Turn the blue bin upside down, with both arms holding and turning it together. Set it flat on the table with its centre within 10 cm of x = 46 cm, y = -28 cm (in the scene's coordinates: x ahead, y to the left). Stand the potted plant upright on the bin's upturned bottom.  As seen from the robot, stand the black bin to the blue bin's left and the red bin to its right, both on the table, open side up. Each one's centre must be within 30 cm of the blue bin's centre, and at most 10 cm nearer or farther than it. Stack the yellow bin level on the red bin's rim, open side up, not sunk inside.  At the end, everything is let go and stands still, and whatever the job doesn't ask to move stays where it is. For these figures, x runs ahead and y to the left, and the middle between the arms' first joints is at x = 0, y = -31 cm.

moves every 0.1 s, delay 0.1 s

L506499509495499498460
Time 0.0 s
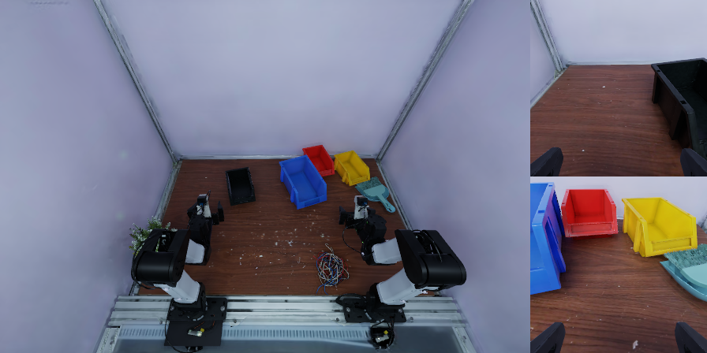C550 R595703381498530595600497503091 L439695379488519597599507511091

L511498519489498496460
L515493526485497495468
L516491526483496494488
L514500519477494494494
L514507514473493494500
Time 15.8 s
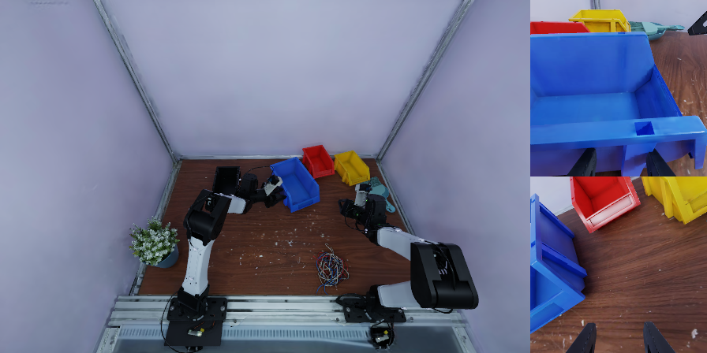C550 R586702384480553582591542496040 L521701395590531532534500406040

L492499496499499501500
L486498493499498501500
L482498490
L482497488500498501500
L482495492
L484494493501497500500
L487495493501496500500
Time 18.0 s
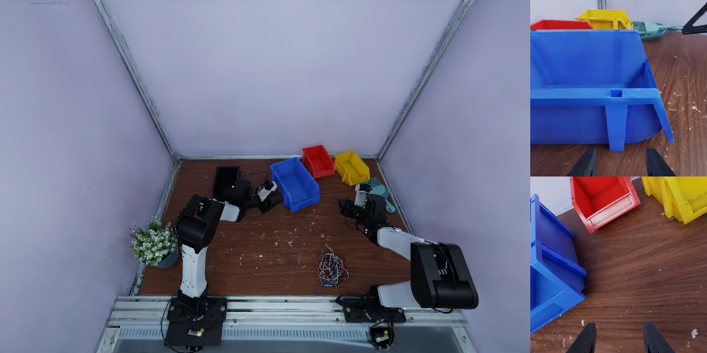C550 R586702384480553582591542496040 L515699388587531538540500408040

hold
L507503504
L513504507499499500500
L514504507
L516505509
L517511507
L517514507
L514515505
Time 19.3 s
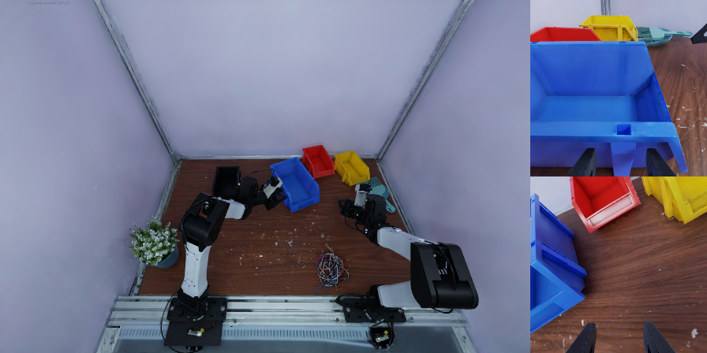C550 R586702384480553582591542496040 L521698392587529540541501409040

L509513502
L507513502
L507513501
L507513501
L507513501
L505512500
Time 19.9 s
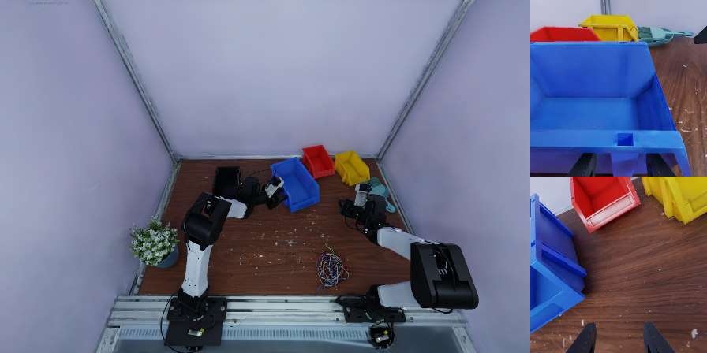C550 R586702384480553582591542496040 L522699393587530540541501409040

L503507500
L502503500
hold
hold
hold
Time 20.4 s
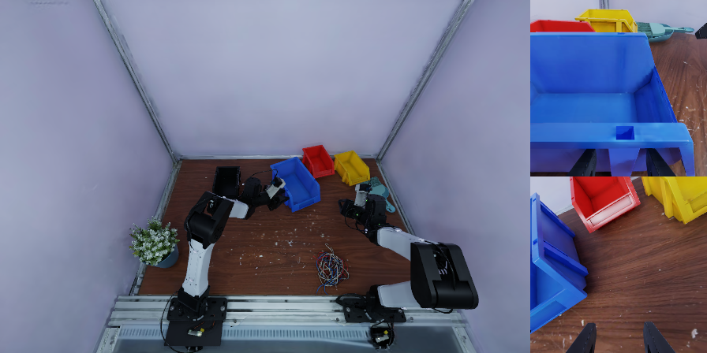C550 R586702384480553582591542496040 L523701393587531539541500409040

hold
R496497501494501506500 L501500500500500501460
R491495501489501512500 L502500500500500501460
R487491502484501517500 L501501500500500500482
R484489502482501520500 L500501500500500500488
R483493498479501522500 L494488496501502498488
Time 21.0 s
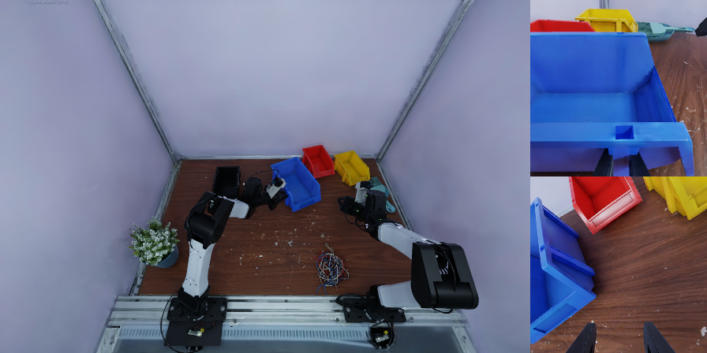C550 R584699386476556579587549491040 L524701394587531539541500409014

R483498493476501522500 L489476492502505496488
R483502491475501522500 L482465485504509492490
R483503490475501521500 L476454478505513488490
R486505490479500517500 L478453479506512488490
R486503490479500517500 L478445480510515485490
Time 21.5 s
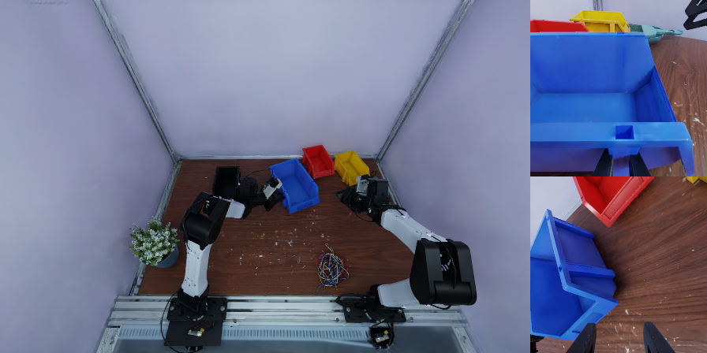C550 R579695386464564568573565478040 L519699390589529534537495407014

R485500491479500517500 L479438478514517482490
R486499493481500515500 L482438479516516483490
R485497492480500516500 L479432478518517482490
R484496491478501518500 L478428476520519481490
R487498491481501515500 L482437478519516484490
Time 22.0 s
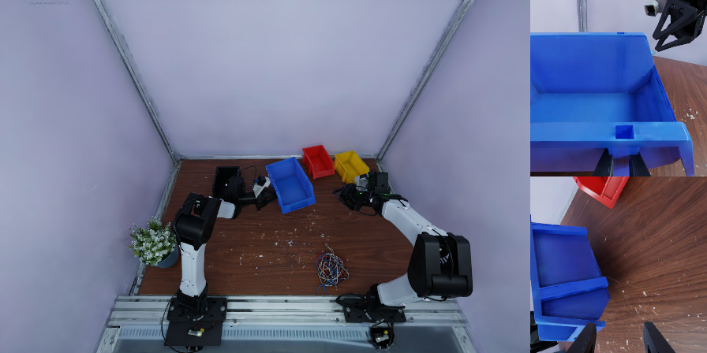C550 R575692385454568557560571464040 L511691386596515522524489404014

R486496491480501516500 L481439477519516485490
R484496490478501517500 L481440476518516485490
R482492492476501519500 L484449478517513488490
R481490490474501520500 L487464483515509492490
R481490488473501521500 L492479488511505496490
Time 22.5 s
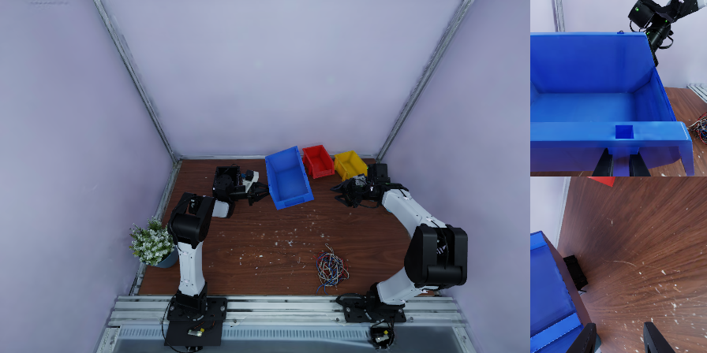C550 R570688384443568546546573449040 L506675382600496508508497400014

R481490487472501521500 L494487492508503498490
R481490487471501521500 L495490496507500499490
R481488487471501521500 L495491498507499499490
R482487487471502522500 L495492499507499499490
R483486486471502522500 L495492499506499499490
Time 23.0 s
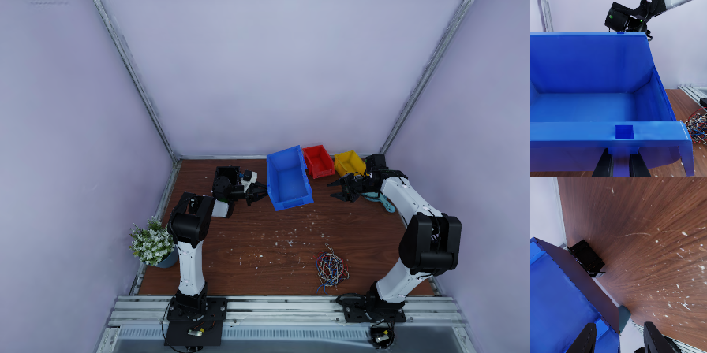C550 R563682383429564530528565429040 L505673379600494503503501400014

R483485487470502522500 L497494499504499499490
R483483488470501522500 L499495499
R482482488470501522500 L500496499
R482482488470501521500 L501496500
R481482488469501521500 L501496500
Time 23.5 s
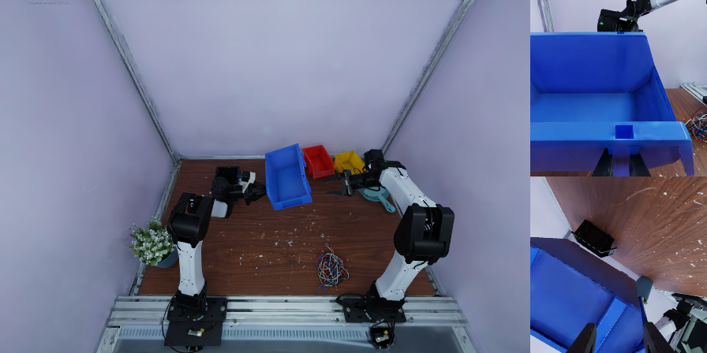C550 R558677382418554518514550415040 L504672379600493503504505400014

R480481489469500521500 L501497500
R479482490470499521500 L500497500
R481484490472499519500 L501497500
R481486490474499517500
R484489490480499513500
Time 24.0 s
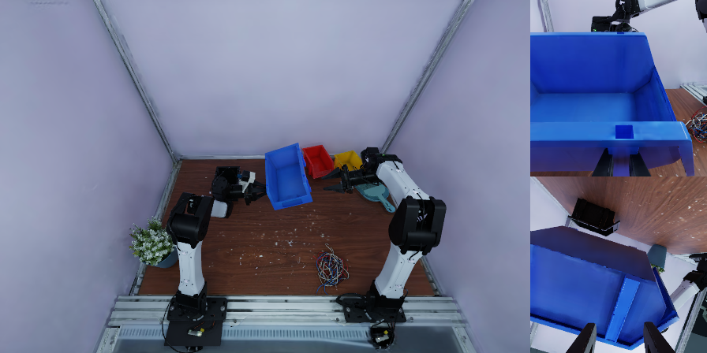C550 R554671381409541508505529405040 L504671379600493503504505400014

R486489492482499511500
R487490493483499511500
R487490495482498511500
R486491495481498511500
R486492495482498511500
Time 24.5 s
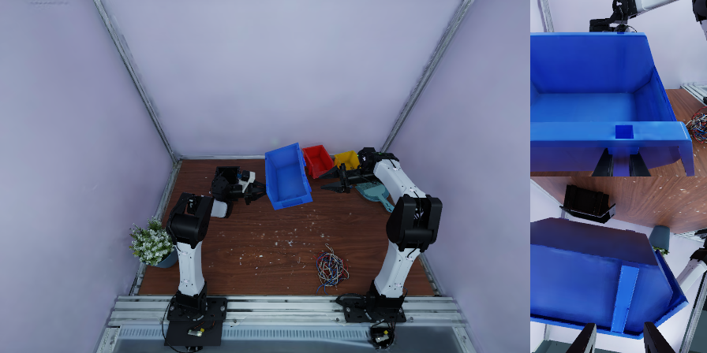C550 R551667380406533504503518402040 L504671379600493503504505400014

R488493493484499509500
R491494493487499507500
R493496495489499506500
R494497495490499505500
R494497495490499505500
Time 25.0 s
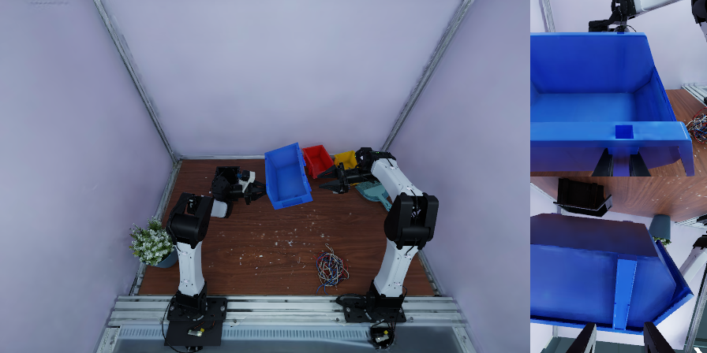C550 R549666380404529501502512401040 L504671379600493504504505400014

R494497495491499505500
R495498495492499504500
R497499496494499503500
R499499498496500502500
hold
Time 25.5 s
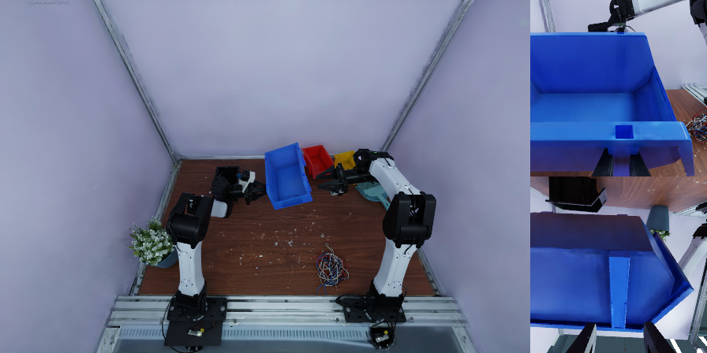C550 R547665379403525499503505400040 L504671379600493504504505400014

hold
hold
hold
R492505500
R486509501500499499500
R486508501
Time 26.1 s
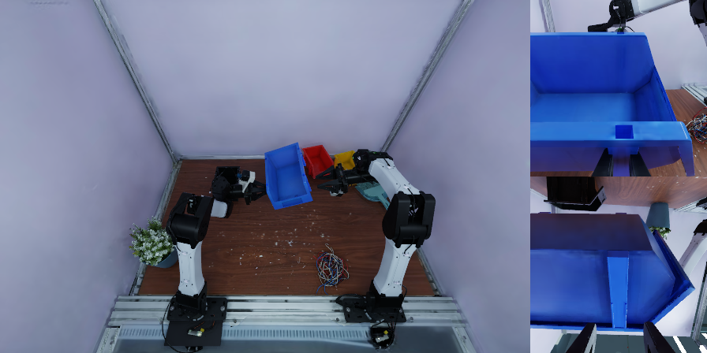C550 R546666379403524498503501400040 L504671379600493504504505400014

R486502502503500499500
R489502503504501499500
R489501502504501499500
R491496502506501499500
R492494502506501499500
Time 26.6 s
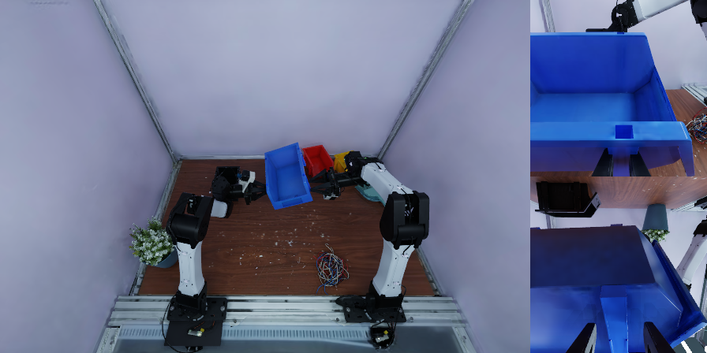C550 R540670379403524496504498400040 L504671379600493504504505400014

R493494501506501499500
R493495501506501499500
R492496501505501499500
R492496500505501499500
R493496500505500498500
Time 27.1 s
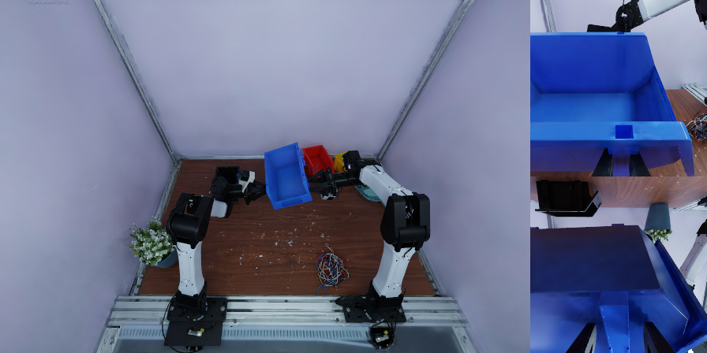C550 R539670379403524497503497400040 L503671379600493504505505400014

R494496499505500498500
R494495498506499498500
R494495498506499498500
R494496498506499498500
R495496498505499498500
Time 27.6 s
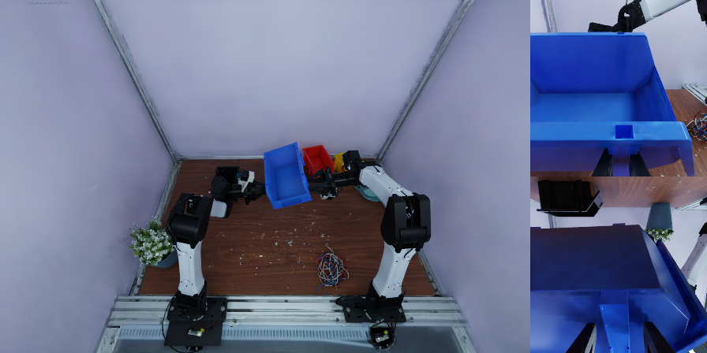C550 R538670380403524498502499400040 L503671380600493505505505400014

R495497498504499499500 L502500499
R496499498 L502500499
R497501498 L502500499
R498501498 L502500499
R498501498 L502500499
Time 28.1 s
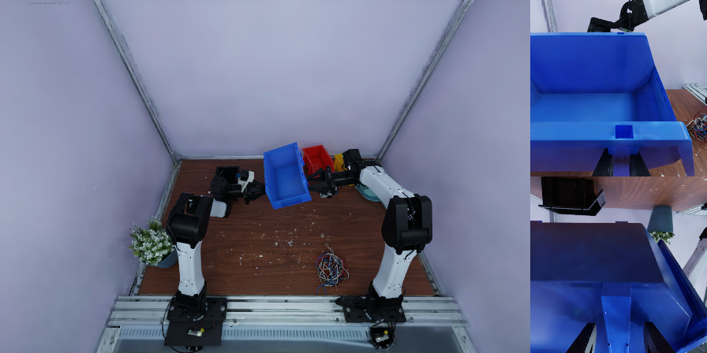C550 R538669380403525499502502400040 L503671380600493505505505400014

R497501498 L502500499
R497501498500499500460 L502500499
R497501498500499500460 L502500499
R498501498500499500482 L502500498
R498501498499499500487 L502500499
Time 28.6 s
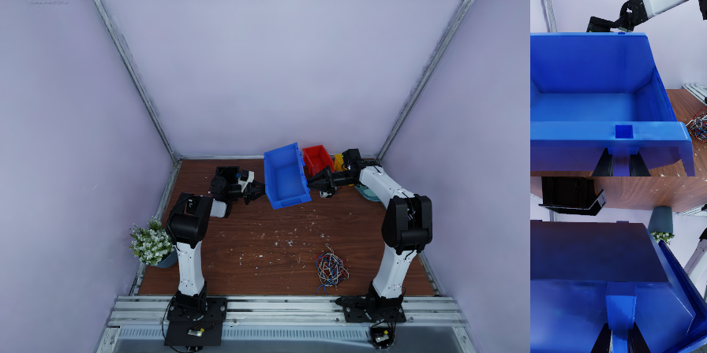C550 R537669380403526499502503400014 L503671380600493505505505400014

R498501498499499500487 L502500499
R498501498499499500487 L502500499
R499501498 L502500499
R498501498 L502500499
R500497500506499501490 L503495502508500501490
R501492504514498501490 L504490506516499501490
R502488506521498502490 L505485509523498502490
R503483507525497502490 L507480510527498502490
R504479506528497502490 L507476510529498501490
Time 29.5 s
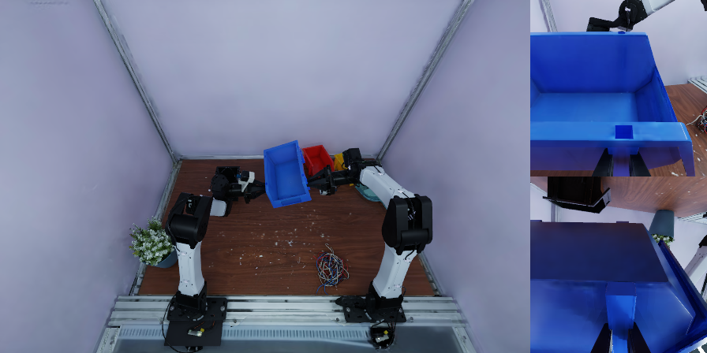C550 R538668382403525501504517402014 L503670381600494505506519402014

R504479506529497502490 L508476509530498501490
R505478506529497501490 L508475509530498500490
R505476505529496501490 L509474508531497500490
R505475505530496500490 L509473506531497500490
R505473504530496500490 L509472506531497499490
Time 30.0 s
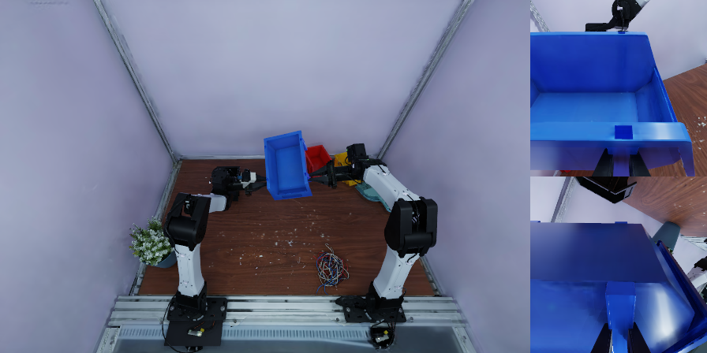C550 R539663385403524505507548413014 L504664384600493506509550414014

R506473502530496500490 L510472504531497499490
R506472501530497500490 L510472504531498499490
R506472500530496499490 L510471502532498498490
R506470499530496499490 L510470502532498498490
R505470498531496498490 L510470501532497498490
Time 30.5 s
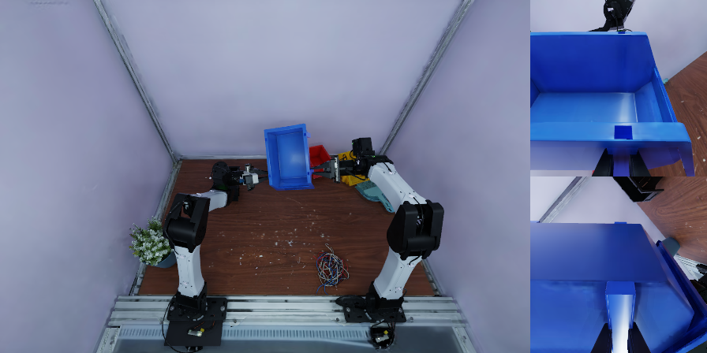C550 R541655387403523510511574434014 L506657386599490507512576436014

R506470496530496498490 L510470499532498498490
R506469494530496498490 L510469497532498497490
R505468494530496497490 L510469497532498497490
R505469492530496497490 L510469496531498497490
R506469491530496497490 L510469495531498497490
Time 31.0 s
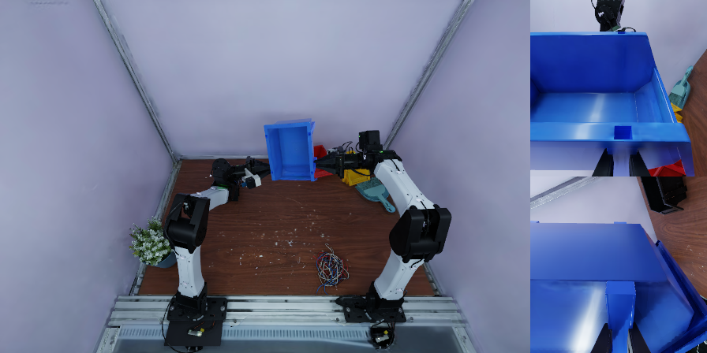C550 R543646388404522514516592465014 L508649387599485506516593467014

R506469490529497497490 L511469494531498497490
R506468489529497496490 L511469493531498497490
R506468488529497496490 L510468492531498496490
R505468487529497496490 L510468492531498496490
R506469486528497496490 L511469491530499496490
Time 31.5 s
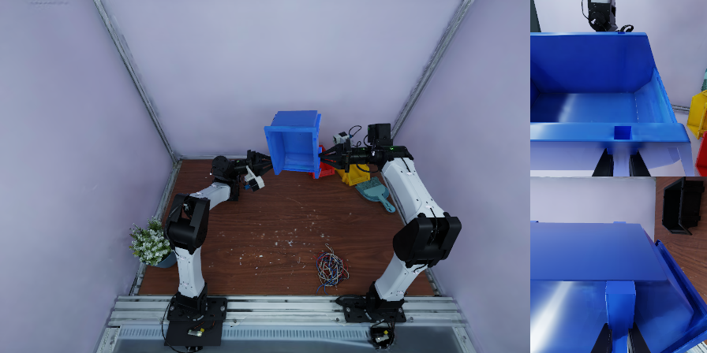C550 R544636386404521518521598497014 L510641386598480503520598499014

R506469486528497496490 L511469491530499497490
R506469485528497495490 L511469491529499497490
R506471485527497495490 L512471490529499497490
R507472483527497495490 L512471489528499497490
R507473483526498495490 L512472488528499497490
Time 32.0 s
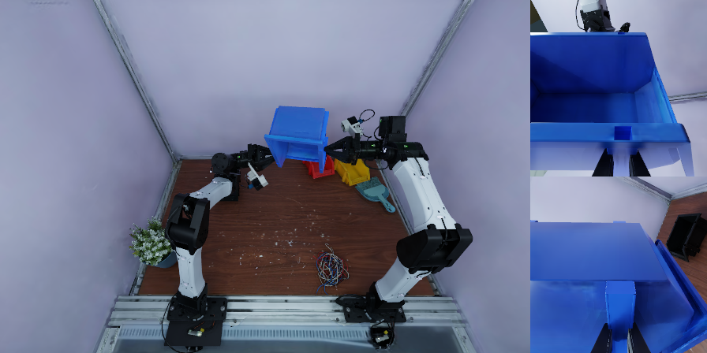C550 R546623382404519522526591533014 L512630384597474497525590536014

R507473482526498495490 L513472487528499497490
R507473481526498496490 L513471487527499497490
R507473481526498496490 L513470487527500497490
R507473480525499496490 L513470486527500498490
R506472481525499496490 L512469486527499498490
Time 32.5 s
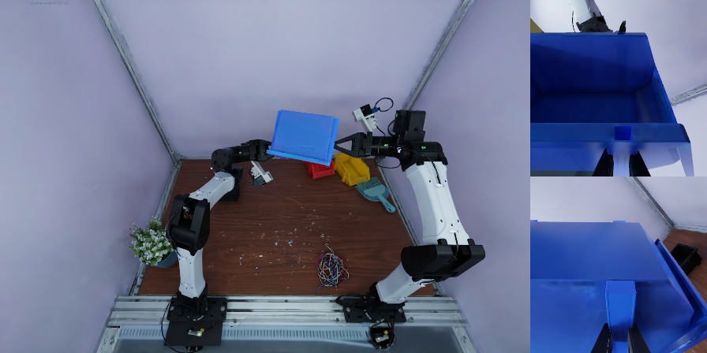C550 R549611376405515527529571564014 L515618380595472489528569566014

R507474481525499496490 L513471487526499498490
R507476482524499496490 L513471486525499498490
R507475481524499496490 L514471486525500499490
R507475481523499496490 L514470485525500499490
R508476481523500497490 L514470485525500499490
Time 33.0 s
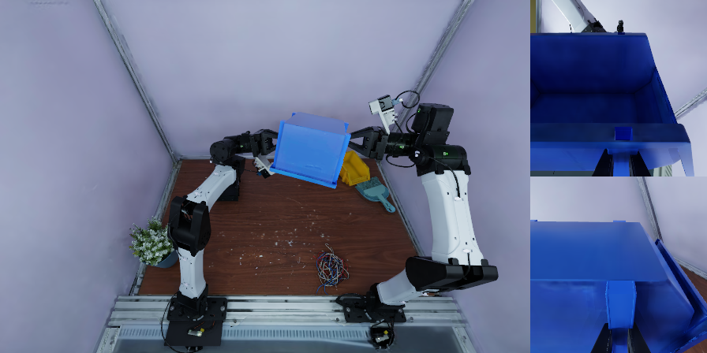C550 R550597368405510530531539586014 L517605374594472480530537588014

R509478482522500497490 L515472486524500500490
R509479483521500498490 L516473486523500500490
R507489492513500498490 L514485494514500501490
R505499501504501499490 L512498502505500501490
R504507509497501500490 L512507508498501502490
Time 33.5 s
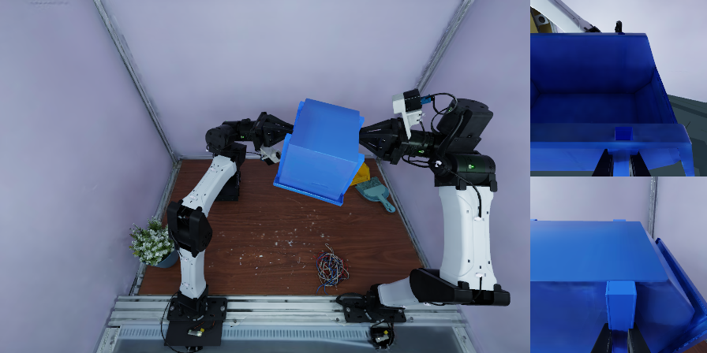C550 R552584358405503531532506595014 L519591367593478472530503595014

R504509511494501501490 L511510510495501503490
R504509511493501501490 L511509510494501503490
R504509511493501501490 L511510510494501503490
R504509511492501501490 L511510510493501503490
R504509511492501501490 L511510510494501503490
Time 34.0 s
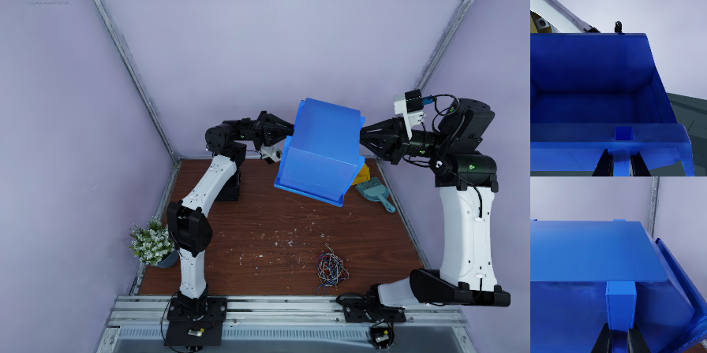C550 R552584358405503531531504595014 L519590367593478471530501596014

R504509511492501501490 L511510510493501503540
R504509511492501501490 L511510510493501503540
R504508511493501501490 L510510510493501503540
R505505513496503500490 L510510509492501503538
R504502510499503500490 L509509508493502503532
R503499506501503500490 L508509508493502503515
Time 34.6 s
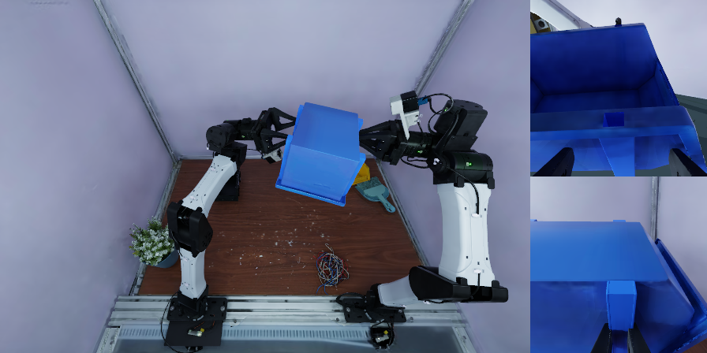C550 R552587359405505530530513595014 L520590367593478472529500596081

R502496502504502500490 L508510508493502503500
R502496502504502500490 L508510507492502503500
R502495502504502499490 L508510507492502503500
R502495502505502499490 L494512511491501503500
R502495502505502499490 L480514515489500503500
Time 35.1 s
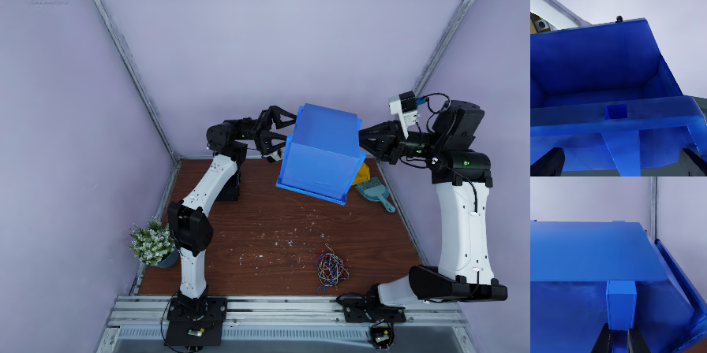C550 R553588360405505529530515594014 L520590367593478471529500596089

R499509508505507499490 L471514518486498504500
R497522514505512498490 L466514521484495504500
R495531517504515498490 L465513523482493505500
R495526516507516498490 L466508517480493504500
R496522517509517498490 L465499507481492503500
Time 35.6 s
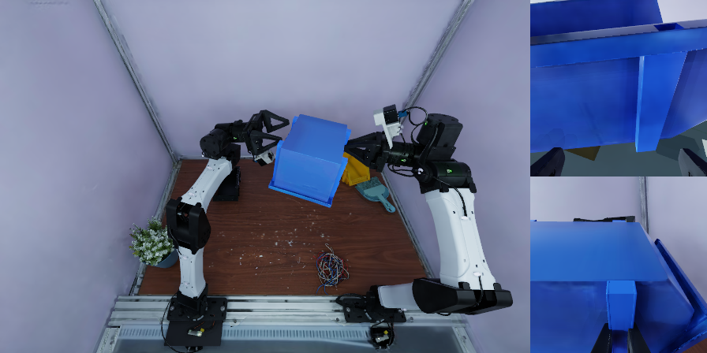C550 R550601364407509537538518591014 L513595371594477476527511596089

R497520517510518498490 L464494502481491502500
R500507513510514499490 L472493503485492502500
R500506514511515499490 L473497508482492501500
R499508515511516500490 L474504512479491501500
R497516515511517500490 L470510515476490501500
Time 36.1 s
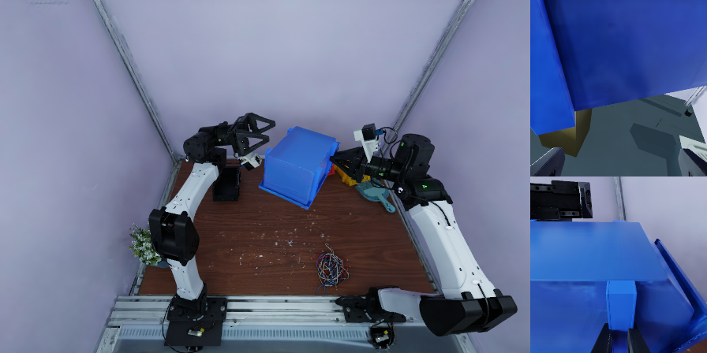C550 R547616370415514551553517583014 L504593368596477485520523595089

R500505512510514500490 L474506514480491500500
R502502515512515501490 L474504511481491500500
R501500516513516501490 L473507509479491500500
R497509516513517501490 L470510509477489500500
R500499513512514502490 L474508509481491500500
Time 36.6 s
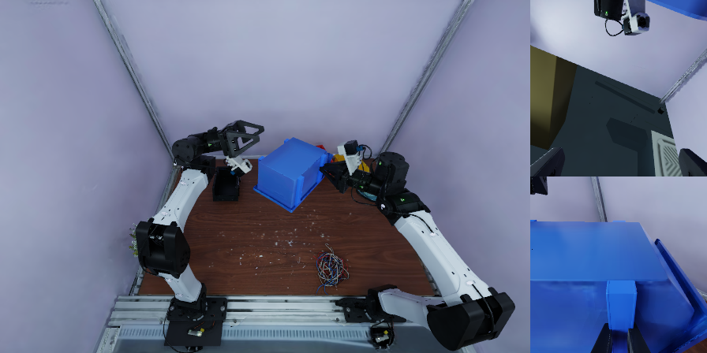C550 R544632374424520562565515574014 L496595368597477497512539591089

R501496515513515502490 L475509508481491499500
R502494517515516503490 L475513509479490499500
R497500517515517503490 L471517509476489499500
R500494515514514504490 L475512508481491499500
R501492518514516504490 L475512506482491499500
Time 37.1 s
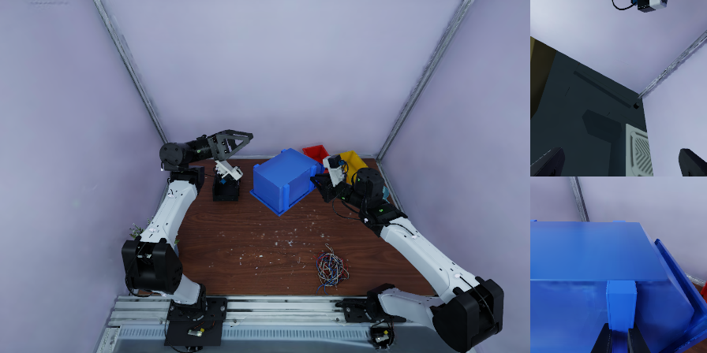C550 R540650377436526572576511564014 L489598366597478511503556583089

R500492522515517505490 L475516507480490498500
R496501522514518505490 L472520506477489498500
R499495519512515505490 L476515506481491498500
R500494520513516506490 L476514505481491498500
R500491521515518507490 L474518506480490497500
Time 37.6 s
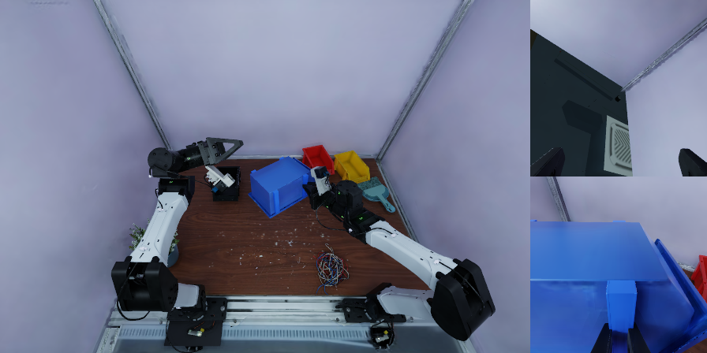C550 R537662380447529580584506554014 L483600364596480521498566575089

R496496522515519507490 L471522505477489497500
R498491519514515507490 L476518504481491497500
R500490520514516508490 L476516503481491496500
R499489521515518509490 L475519503479490496500
R495494521515519509490 L471522503477488495500
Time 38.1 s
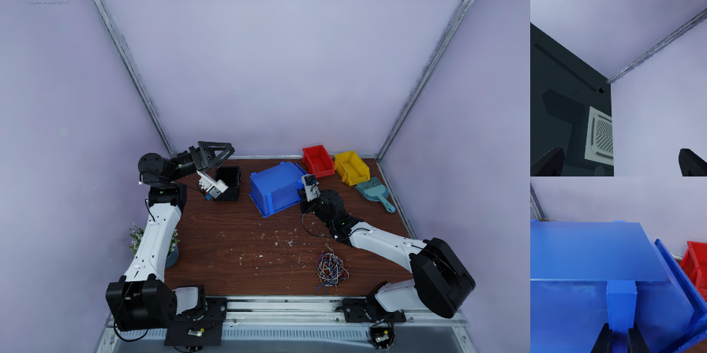C550 R534675384461529587591500541014 L477603362593482532492576565089

R497490517513516509490 L476518503480491496500
R500492517513517509490 L476519503481491495500
R500492520514518510490 L474522504479490494500
R496498521514519510490 L471524502478488493500
R497491518513516510490 L476519501481490494500
